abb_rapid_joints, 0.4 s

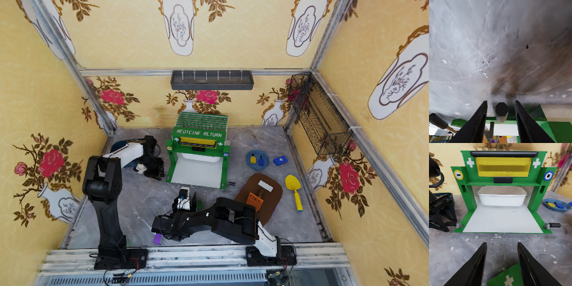R joints 79 120 72 -31 76 77, 236 38 97, 96 -15 -22, -15 -99 2, 49. L joints -9 120 86 -55 14 -90, 379 207 26, -4 -24 -97, 99 -15 0, 44. Camera -130 -64 895, 64 -2 -77, -2 -100 1
T_ROB_R: MoveAbsJ [78.6,119.8,71.5,-30.8,76.0,77.4], vmax, fine, tool0;
T_ROB_R: g_MoveTo 49.4;
T_ROB_L: MoveAbsJ [-8.6,120.0,85.6,-55.4,14.3,-89.7], vmax, fine, tool0;
T_ROB_L: g_MoveTo 43.6;

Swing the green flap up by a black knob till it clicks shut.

T_ROB_R: MoveAbsJ [79.1,119.5,71.4,-33.6,77.3,81.3], vmax, fine, tool0;
T_ROB_R: g_MoveTo 50.1;
T_ROB_L: g_MoveTo 44.5;
